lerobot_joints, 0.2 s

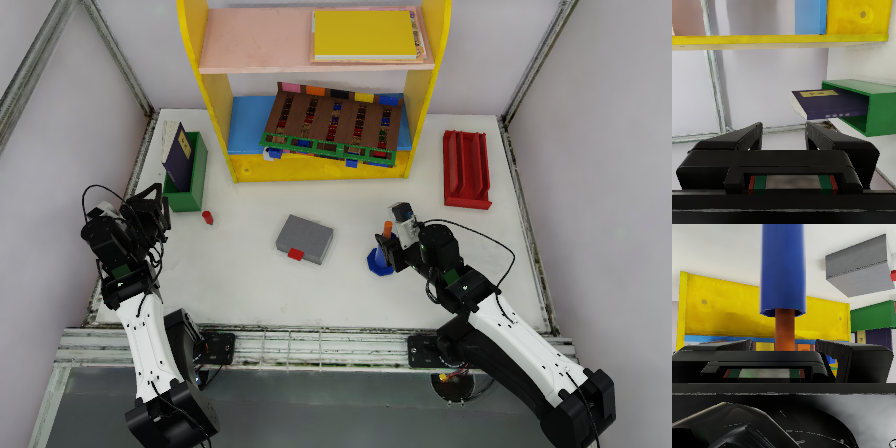R joints 35 37 24 -15 3 1, 232 -154 170, 76 46 -46, -52 85 0, 59. L joints 30 34 25 -3 34 -83, 270 349 250, 98 -8 -16, -16 2 -99, 40. Camera -198 -24 969, 49 -1 -87, 1 -100 1
{"right_j1.pos": 35.3, "right_j2.pos": 37.5, "right_j3.pos": 24.4, "right_j4.pos": -14.7, "right_j5.pos": 2.7, "right_j6.pos": 1.4, "right_grip.pos": 64, "left_j1.pos": 30.5, "left_j2.pos": 34.4, "left_j3.pos": 25.4, "left_j4.pos": -3.3, "left_j5.pos": 34.3, "left_j6.pos": -83.3, "left_grip.pos": 43}

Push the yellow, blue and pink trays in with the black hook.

{"right_j1.pos": 31.6, "right_j2.pos": 40.1, "right_j3.pos": 27.5, "right_j4.pos": -18.7, "right_j5.pos": -3.0, "right_j6.pos": -4.7, "right_grip.pos": 64, "left_j1.pos": 30.5, "left_j2.pos": 34.4, "left_j3.pos": 25.4, "left_j4.pos": -3.3, "left_j5.pos": 34.3, "left_j6.pos": -83.3, "left_grip.pos": 44}
